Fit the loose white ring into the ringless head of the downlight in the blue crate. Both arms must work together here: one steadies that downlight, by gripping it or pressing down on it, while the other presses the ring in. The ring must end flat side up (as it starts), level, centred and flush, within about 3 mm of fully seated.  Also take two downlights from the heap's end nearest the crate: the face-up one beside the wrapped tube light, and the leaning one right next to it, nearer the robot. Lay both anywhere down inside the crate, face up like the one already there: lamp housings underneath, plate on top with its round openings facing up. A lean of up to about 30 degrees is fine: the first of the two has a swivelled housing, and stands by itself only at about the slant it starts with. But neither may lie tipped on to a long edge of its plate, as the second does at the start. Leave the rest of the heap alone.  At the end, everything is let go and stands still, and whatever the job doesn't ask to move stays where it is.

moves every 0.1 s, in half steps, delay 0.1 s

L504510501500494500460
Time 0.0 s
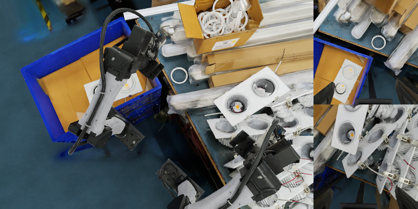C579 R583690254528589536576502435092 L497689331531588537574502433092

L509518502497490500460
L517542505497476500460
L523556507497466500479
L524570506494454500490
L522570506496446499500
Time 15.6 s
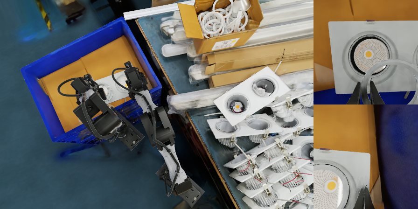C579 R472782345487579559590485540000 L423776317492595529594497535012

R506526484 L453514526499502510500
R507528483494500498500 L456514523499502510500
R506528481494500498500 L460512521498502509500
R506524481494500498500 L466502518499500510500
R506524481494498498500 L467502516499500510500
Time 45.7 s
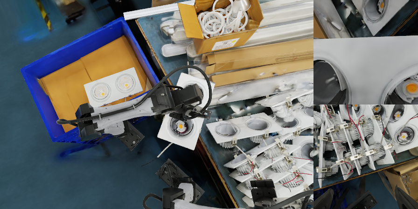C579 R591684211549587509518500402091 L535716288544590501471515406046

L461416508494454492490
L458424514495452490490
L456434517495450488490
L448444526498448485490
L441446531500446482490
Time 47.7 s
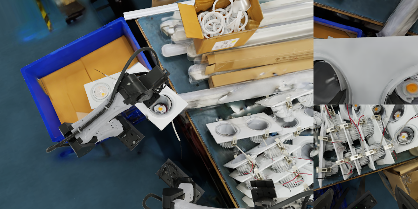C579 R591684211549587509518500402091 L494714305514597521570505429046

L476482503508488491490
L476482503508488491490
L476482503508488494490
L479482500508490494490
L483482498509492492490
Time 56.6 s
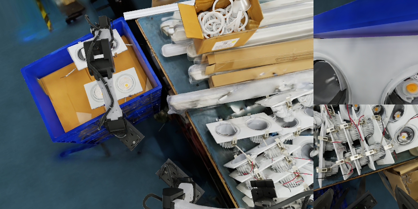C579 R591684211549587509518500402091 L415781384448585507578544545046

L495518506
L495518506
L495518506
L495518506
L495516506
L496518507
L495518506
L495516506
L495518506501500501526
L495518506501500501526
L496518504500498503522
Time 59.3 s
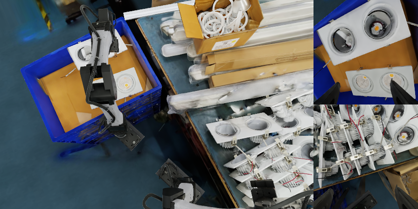C579 R591684211549587509518500402091 L438741366472595516596527508077

L581498417482544484500
L578496417484542485500
L577496419485542487500
L576496417485540487500
L575498415485540487500
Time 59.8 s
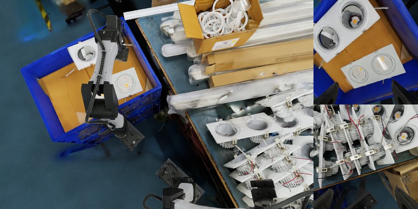C579 R591684211549587509518500402091 L452734355483597520596520483080

L574498416485540487500
L573498418485540487500
L573500418484540488500
L571502416484540488500
L570500418484540488500
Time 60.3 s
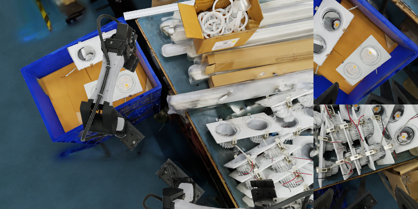C579 R591684211549587509518500402091 L466726343494597522590515459080

L569500416484538488500
L567500418484538491500
L569498419484538491500
L567498421485538490500
L566494425487536491500
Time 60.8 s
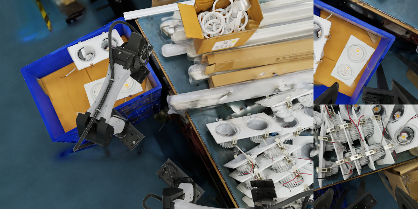C579 R591684211549587509518500402091 L480721331504598520578509438080

L571496432488538489500
L577498437488538489500
L571502440490534491500
L571506440490534491500
L573508442490534491500
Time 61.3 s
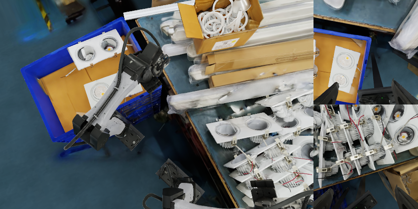C579 R591684211549587509518500402091 L496718320515598516558504418080

L572510449490532491500
L575510451490532491500
L578514448490534494500
L576518450488534495500
L575518449488534495500
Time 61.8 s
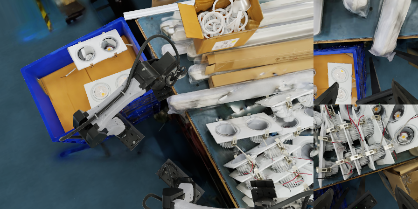C579 R591684211549587509518500402091 L512716312526596512537502407080

L576518450488534495500
L571518450490534496500
L572520449490536496500
L573520447491538498500
L572520449491538498500
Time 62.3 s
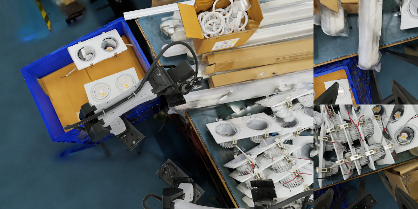C579 R591684211549587509518500402091 L527715305534594506519500402080

L572522449491540498500
L573524447493542496500
L569524449491540498500
L569532452493540496500
L572536454494540492500
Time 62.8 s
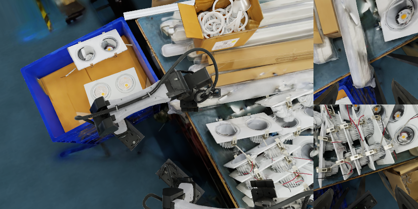C579 R591684211549587509518500402091 L543715298540591499496500400080

L575544454494544489500
L574548453494544489500
L574550453495546488500
L573552450495546488500
L572552452495546488500
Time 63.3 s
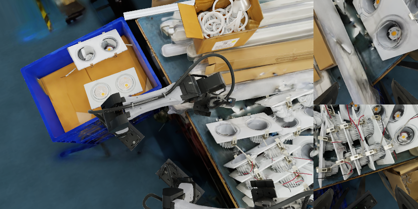C579 R591684211549587509518500402091 L561718294552585490473506404080

L566552452494544489500
L544546459494536495500
L534542461493532496500
L533536463496530496500
L533538463494528498500
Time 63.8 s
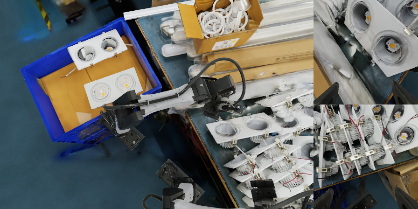C579 R591684211549587509518500402091 L575722290559579480455512412080

L526540464493526499500
L519540469494522500500
L514538469493520502500
L514538469493518502500
L510536471492516503500
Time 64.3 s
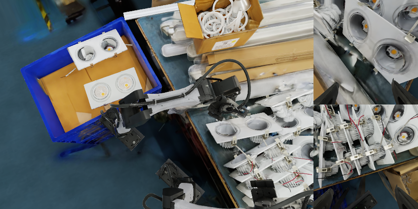C579 R591684211549587509518500402091 L580723288560576476447515416080

L508538473493514505500
L508538473493516505500
L508538473495514503500
L504538474493514505500
L498536475492510506500
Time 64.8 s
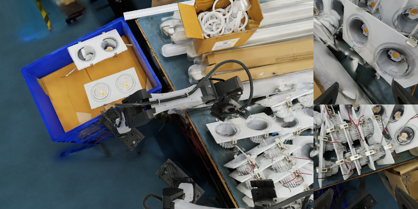C579 R591684211549587509518500402091 L583724287561575474445517418080

L494538476492510509500
L494536476492508509500
L494536476492508509500
L494538476492508509500
L493536478492508509500
L493538478492508509500
L493536478492508509500
L493538478492508509500
L493538478492508509500
L493538478492508509500
L493538478492508509500
L500500500500500500500
L500500500
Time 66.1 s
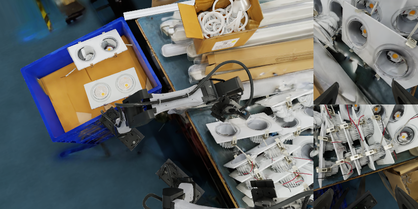C579 R591684211549587509518500402091 L583724287561574472443516419080

hold
hold
hold
hold
L504506496499510499500
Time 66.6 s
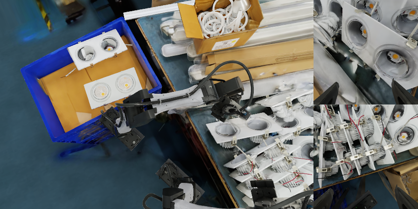C579 R591684211549587509518500402091 L583724287561574473443517419080

L512514492499518499500
L526526483496534496500
L531544477493544499500
L531554471490552499500
L532550470491554495500
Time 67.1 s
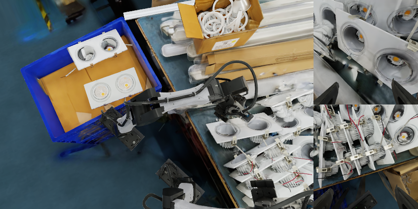C579 R591684211549587509518500402091 L589729283556573461430516430080

L534542471490556491500
L534538474491556489500
L535544470491552489500
L535546467492544488500
L522536472492532491500
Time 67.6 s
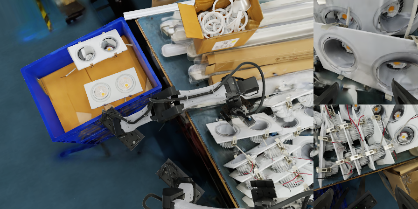C579 R591684211549587509518500402091 L596737279542570443412516454080

L514532469493520493500
L512526465493512496500
L511528464493508499500
L507536468493504505500
L501542474493502507500
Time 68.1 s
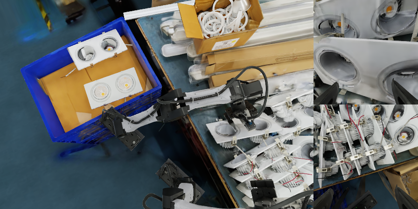C579 R591684211549587509518500402091 L600739274542568440410522462080

L497542482492500509500
L493546483492500512500
L493548483491500513500
L496548480492500512500
L496548480492500512500
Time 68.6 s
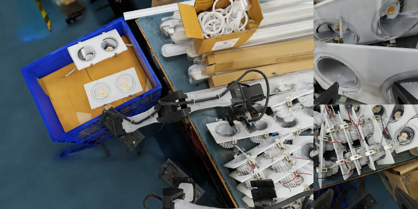C579 R591684211549587509518500402091 L602741272543567439410523462080

L493542483492500512500
L489540488494500513500
L488538492494500513500
L490536494492500512500
L490536494494500510500
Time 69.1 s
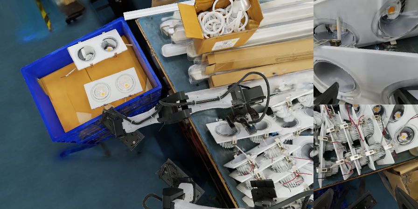C579 R591684211549587509518500402091 L602743271542567439410523463080

L490532494494500510500
L490532494494500510500
L490532494494500510500
L490532494494500510500
L490532494494500510500
L490532494494500510500
L490528494494500510500
L491520495495500509500
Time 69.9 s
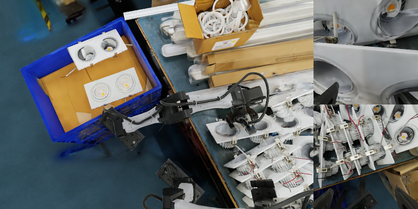C579 R591684211549587509518500402091 L602746271540567438410520462080

L494508495
L496502496
L496500496
L496500496
L496500496
L496500496
L496500496
L497500497
hold
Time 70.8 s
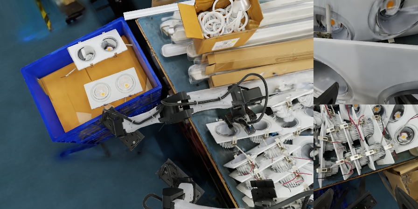C579 R591684211549587509518500402091 L601747270539567437409517462080

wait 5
L501496499
L501496499
L500500497
L497504495
L497504495501500499460
L497500497501500499460
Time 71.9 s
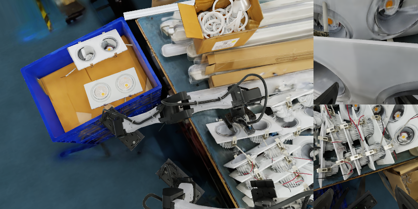C579 R591684211549587509518500402091 L601748270538567437409516462070

L500492497503500497460
L497492497501500499460
L497492497501500499460
L497494497501500499460
L493480493500500494490
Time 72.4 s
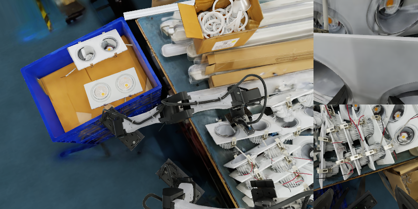C579 R591684211549587509518500402091 L601749270539567437409516462047

L490466491497502492490
L460436478495504485490
L436406467491504476490
L416402466494502479490
L417398467496500478490
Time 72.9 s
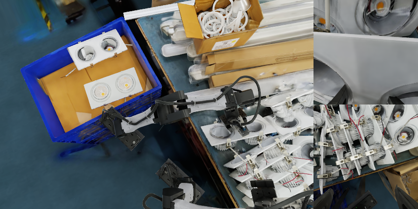C579 R591684211549587509518500402091 L593748268540566436410515460047

L423394469496498478490
L427384470496492480490
L432374472497486482490
L436366473499482480490
L439358475499478480490
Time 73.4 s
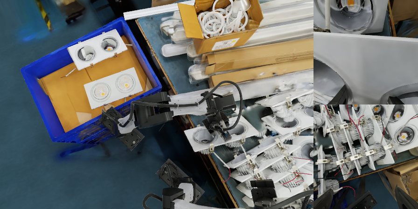C579 R591684211549587509518500402091 L574747264540571442412513454046

L472364480496484475490
L475362483498482475490
L468362491502476480490
L453358496506468487490
L459352507508464488490
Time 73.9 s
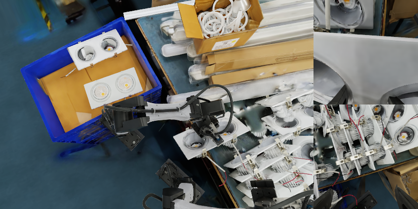C579 R591684211549587509518500402091 L559738263543579456420510440046

L474354517509460490490
L482360527511458491490
L491358532515458489490
L511362523511470475490
L510354525512470471490
